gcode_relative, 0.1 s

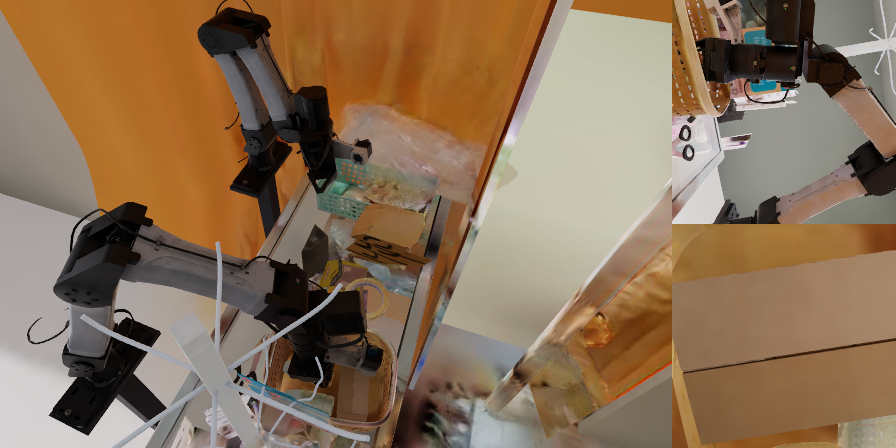R 395 -175 50, 23 -5 -97, 15 -99 8, 32. L 245 147 201, 36 -93 5, -17 -1 99, 60. Camera 519 -435 820, -24 60 -77, 93 37 0

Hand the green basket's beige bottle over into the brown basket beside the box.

T1 G91 G1 X0.3 Y0.2 Z-3.3 A0.1 B-0.2 C0.0 S19.7
T2 G91 G1 X0.0 Y0.0 Z0.0 A0.0 B0.0 C0.0 S59.5
